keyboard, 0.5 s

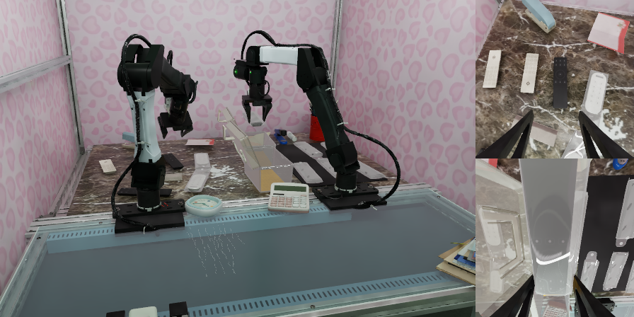R 70 347 1463, 0 100 9, 98 -2 19, 53. L -235 386 1391, -26 81 53, 91 1 42, 65. Camera 520, 0 32 95, 100 0 0

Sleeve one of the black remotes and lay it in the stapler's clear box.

R> f1 w2 i1 x41 L> a6 f37 s4 k4 q1 j1
